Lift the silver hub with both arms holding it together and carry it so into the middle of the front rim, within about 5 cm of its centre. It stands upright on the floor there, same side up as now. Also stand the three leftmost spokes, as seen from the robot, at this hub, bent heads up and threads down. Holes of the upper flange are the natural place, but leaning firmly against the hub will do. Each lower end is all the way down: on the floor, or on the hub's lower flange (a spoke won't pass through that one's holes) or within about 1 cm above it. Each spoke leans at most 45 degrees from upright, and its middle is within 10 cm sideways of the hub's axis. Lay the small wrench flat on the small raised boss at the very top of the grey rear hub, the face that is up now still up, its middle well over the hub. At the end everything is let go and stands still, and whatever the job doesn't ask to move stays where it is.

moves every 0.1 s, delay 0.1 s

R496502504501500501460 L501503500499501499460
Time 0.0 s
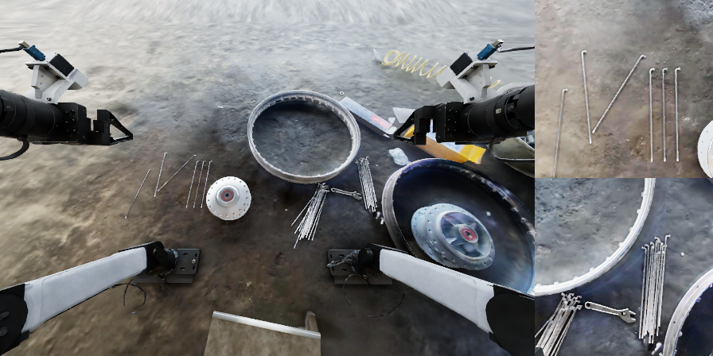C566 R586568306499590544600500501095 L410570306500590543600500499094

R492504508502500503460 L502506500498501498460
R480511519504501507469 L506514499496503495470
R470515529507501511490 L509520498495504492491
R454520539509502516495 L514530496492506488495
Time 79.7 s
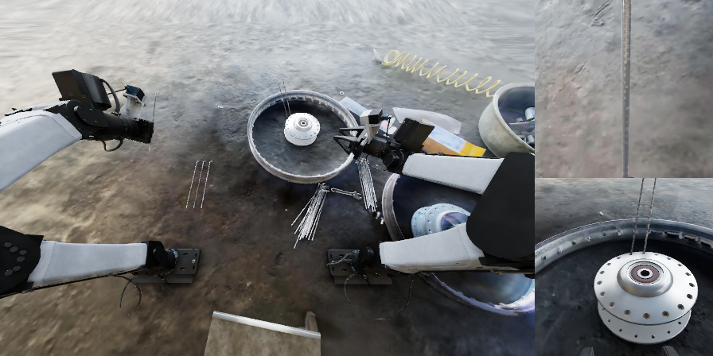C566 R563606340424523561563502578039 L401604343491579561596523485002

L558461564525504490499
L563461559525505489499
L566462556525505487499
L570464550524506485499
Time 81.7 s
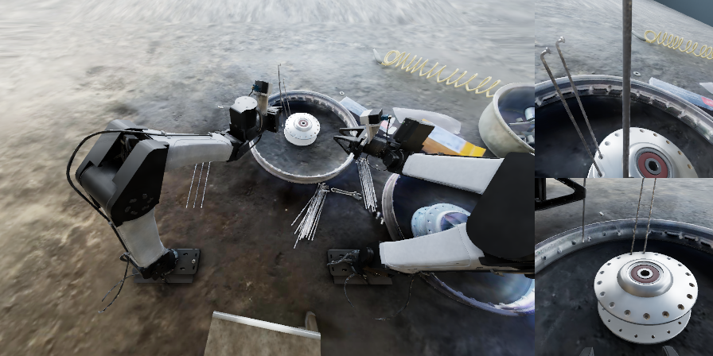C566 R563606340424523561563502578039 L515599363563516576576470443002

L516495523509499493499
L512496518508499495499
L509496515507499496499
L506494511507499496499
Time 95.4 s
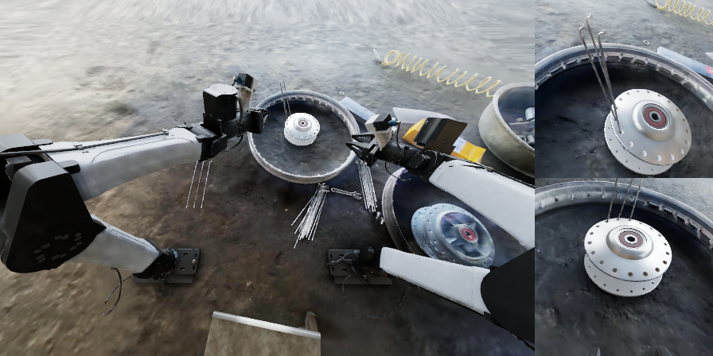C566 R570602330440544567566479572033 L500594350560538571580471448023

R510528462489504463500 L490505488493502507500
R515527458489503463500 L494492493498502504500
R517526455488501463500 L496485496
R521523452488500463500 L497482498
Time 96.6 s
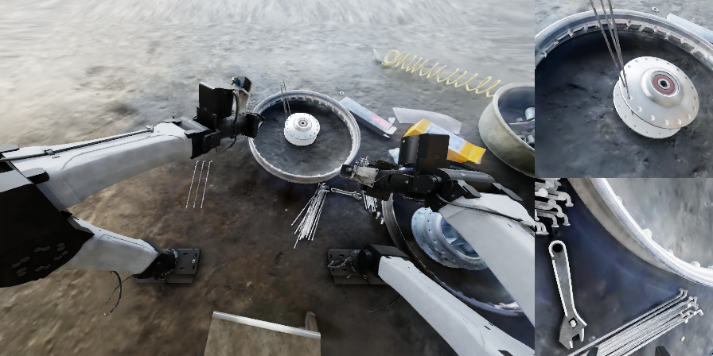C566 R580617300499591542529460587033 L496596346557549566582473449023

R504524489485498496500 L500502500
R502512492491498497500 L500502500
R501505494495498498500 L500502500
R501501495497498498500 L500502500
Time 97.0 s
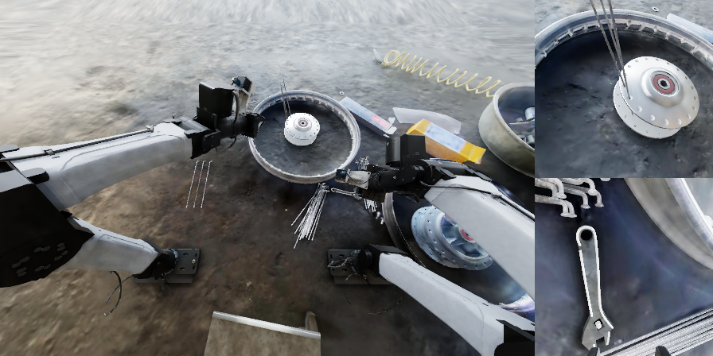C566 R581624298501596529527472592033 L496596346557549566582473449023

R501501495497498498500
R501501495497499498500 L500502500
R501501495497499498500
R501501495497499498500
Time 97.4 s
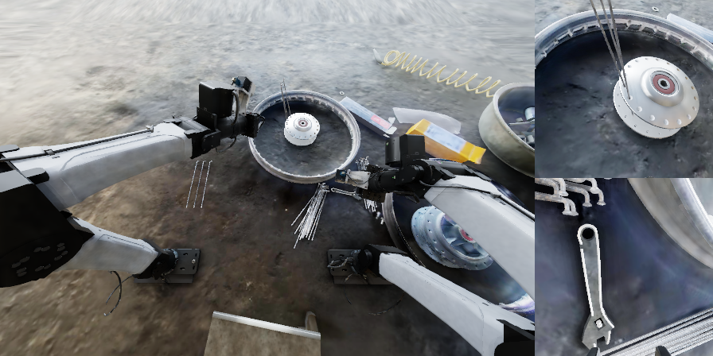C566 R581624298502596528527472592033 L496596346557549566582473449023

R500500497
hold
hold
hold
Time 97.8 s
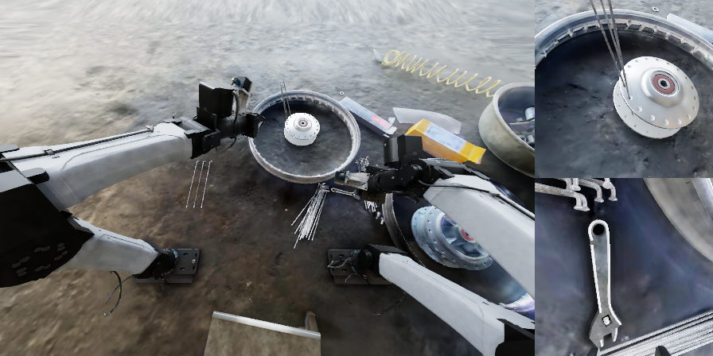C566 R581625296503597526525474593033 L496596346557549566582473449023

hold
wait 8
R499505500498500501500
R498510500495499501500
R496522500489499501500
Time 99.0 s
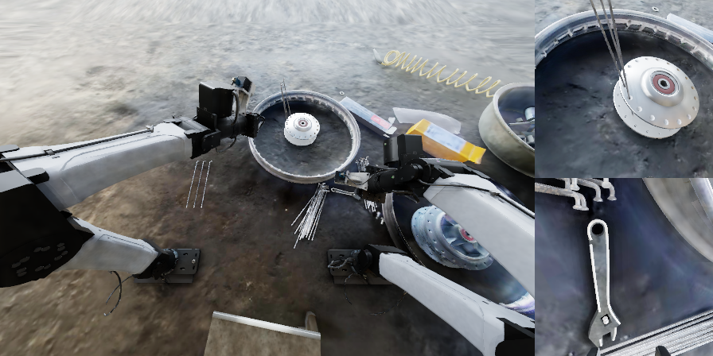C566 R581625296503597525525475594032 L496596346557549566582473449023

R494530501484498502500
R495532501483498502500
R496529501485499501500
R497520501490499501500
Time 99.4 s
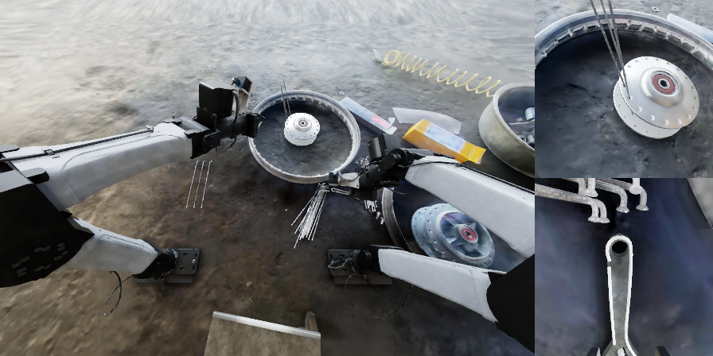C566 R580635296501600507524493597032 L496596346557549566582473449023

R497515501492500501500
R499510499495500501500
R499508498496501501500
R499505497
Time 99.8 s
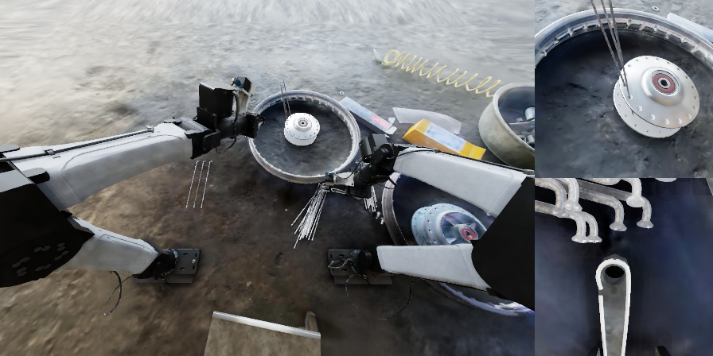C566 R580639297501600499523501597032 L496596346557549566582473449023

R499503497
R499502498
R499502497
R499502497
R499502497
R499502497
R499502497
R499502497
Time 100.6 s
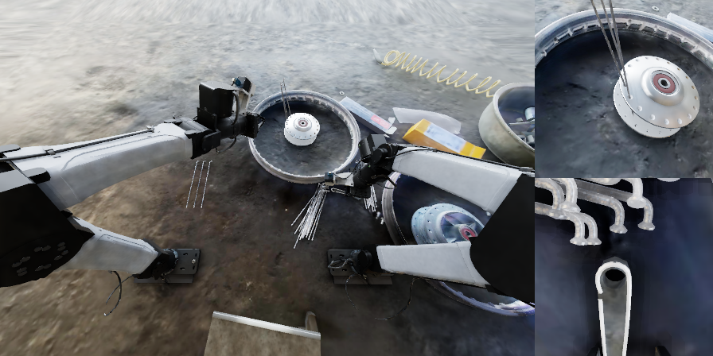C566 R580640297501600498523502597032 L496596346557549566582473449023

R499502497
R500501497
R500502497
R499502497
R499502498
R499501498
R499501498499499500467
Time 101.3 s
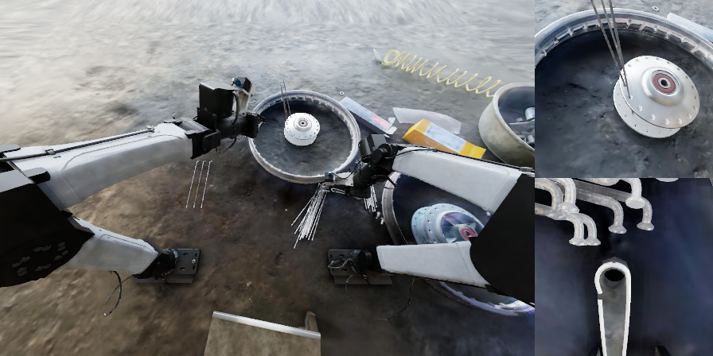C566 R580640297501600498523502597032 L496596346557549566582473449023

R499501498499499500467
R500501496499500500487
R500501496498500500490
R500501496498500500489
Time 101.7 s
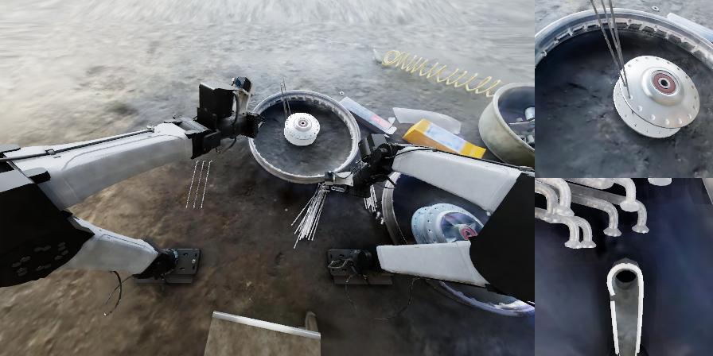C566 R579640298500600499523501597011 L496596346557549566582473449023

R500501496498500500489
R500496496501500500490
R500491496504500500490
R500477496511500500490
R500463497519500499490
R501444504530500499490
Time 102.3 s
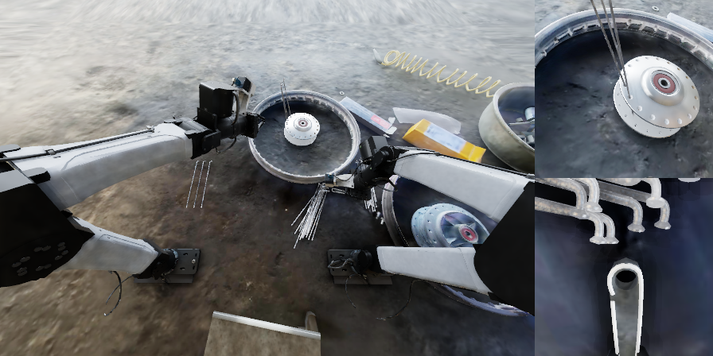C566 R579638295500600501523499597011 L496596346557549566582473449023

R501433508536500498490
R504430508537501498490
R506432508536501497490
R519442508528506496490
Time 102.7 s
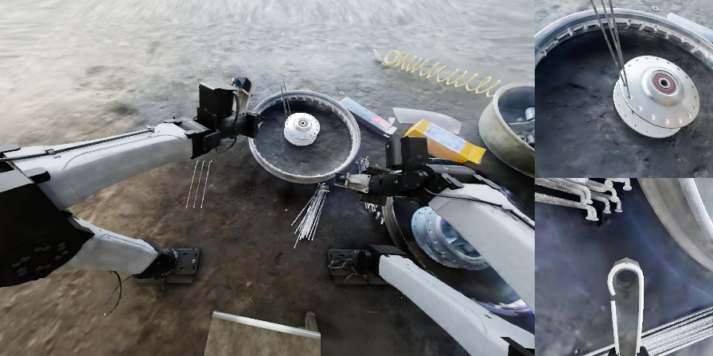C566 R579619295501594534523467591011 L496596346557549566582473449023

R532449507521511496490
R552459506510518495490
R565460508505522494490
R575464503500524495490
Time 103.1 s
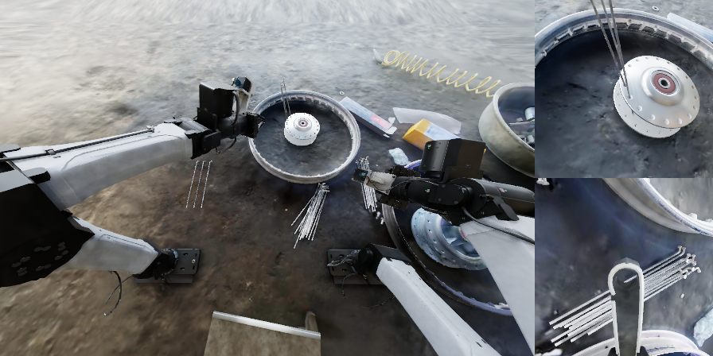C566 R590608293510589545536455582011 L496596346557549566582473449023

R579470496497524495490
R579476485494524497490
R577477478494522497490
R574478469494522498490
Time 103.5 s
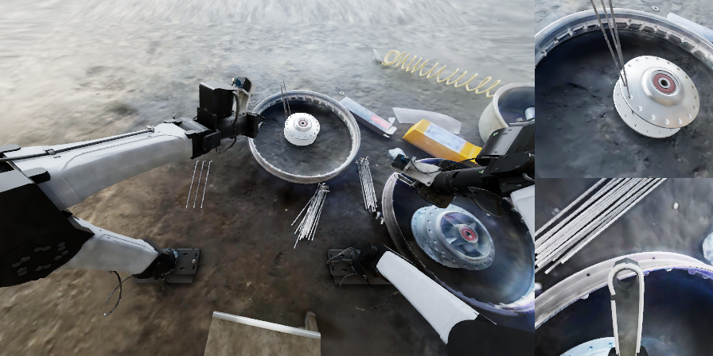C566 R615604289520593530561464570011 L496596346557549566582473449023

R572481463494521498490
R567483455494521500490
R563485449494520500490
R554490450494518501490
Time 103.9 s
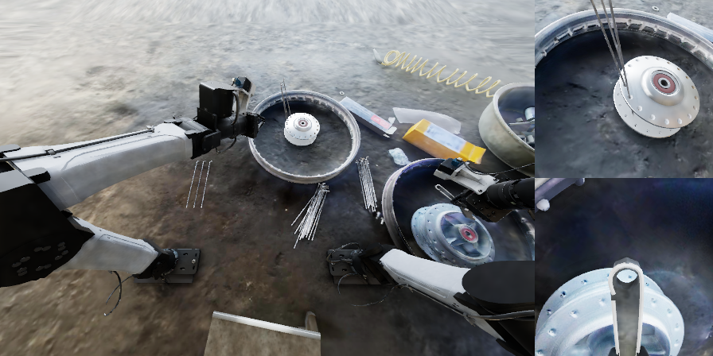C566 R637603275520597515581475553011 L496596346557549566582473449023

R546494452495515502490
R534499464495510502490
R527501473496507502490
R517499486497502500490
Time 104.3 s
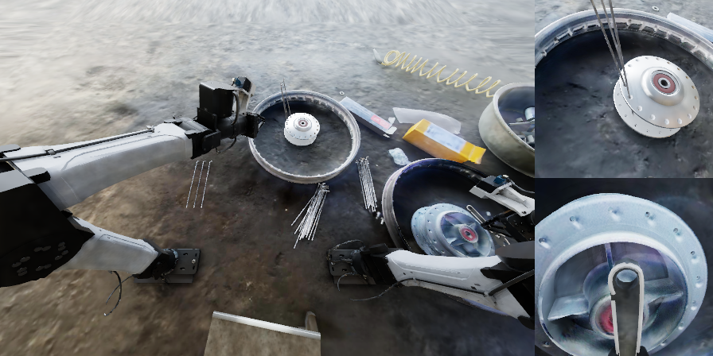C566 R649606260513599506592486537011 L496596346557549566582473449023

R512496493498500498490
R510492498498499495490
R510489498499499494490
R511488498499499493490
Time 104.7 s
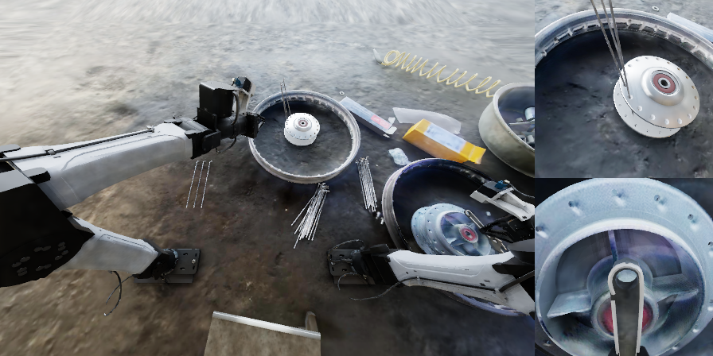C566 R650608258508600504593491536011 L496596346557549566582473449023

R511488498499499493490
R511488498499499493490
R511488498499499493490
R510489498499499494490
R508491499500500495490
R505494499500500496490
R503496499
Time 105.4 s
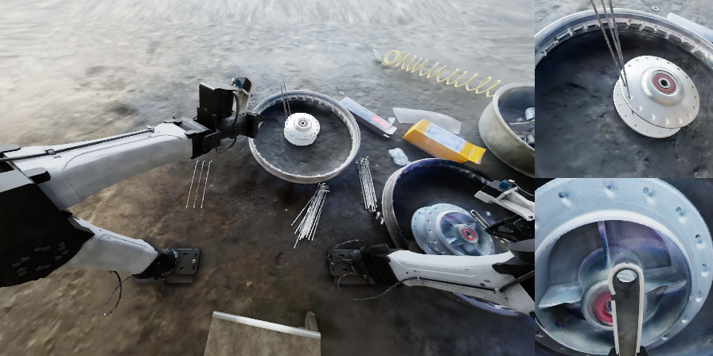C566 R652606258511599503592489537011 L496596346557549566582473449023

R502497499
R501497500
R500497500
hold
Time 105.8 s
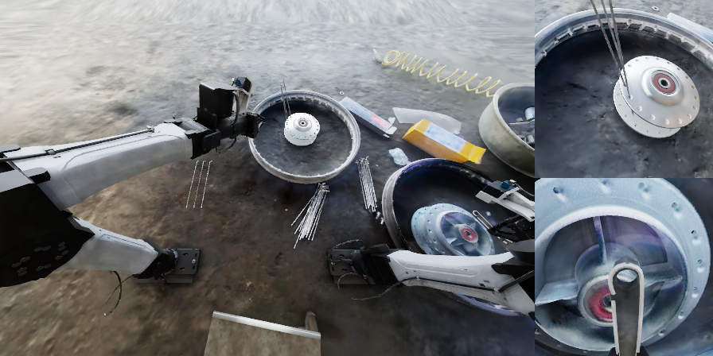C566 R653606258513599503592487537011 L496596346557549566582473449023

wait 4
R499507500499500503490
R499513500499500505490
R499524501498500509490
R499535501496500513490
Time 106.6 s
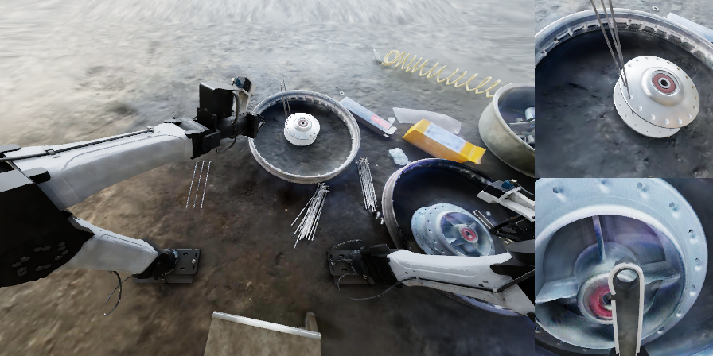C566 R653606258513599503592487537011 L496596346557549566582473449023

R499538500496500514490
R498533500497500512490
R498522500498500508490
R497516500498500506490
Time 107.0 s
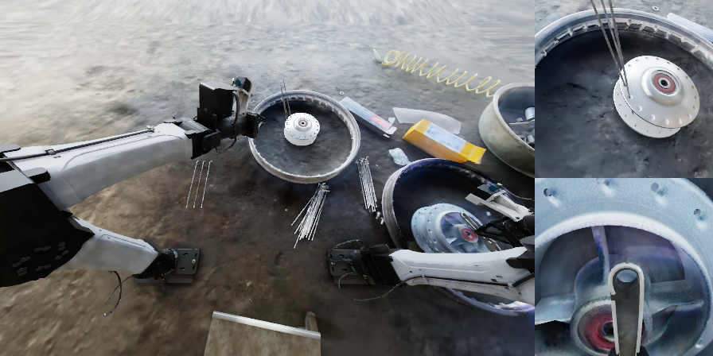C566 R654614258503600500593497537011 L496596346557549566582473449023

R497513500498500506490
R496512500499500505490
R496511500499500505490
R496509500499500504490
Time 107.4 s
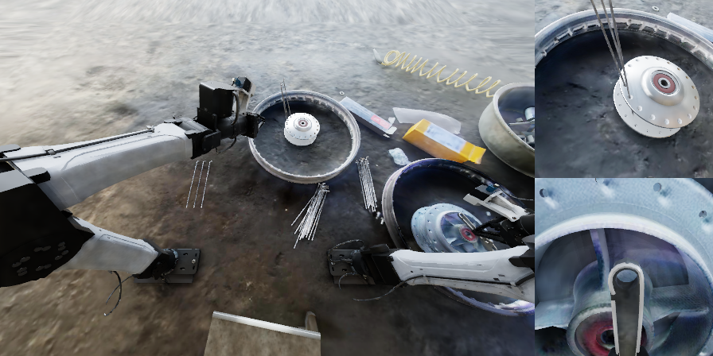C566 R654615258502600500593498537011 L496596346557549566582473449023

R496509500499500504490
R496509500499500504490
R496509500499500504490
R496507500499500504490
R497504500
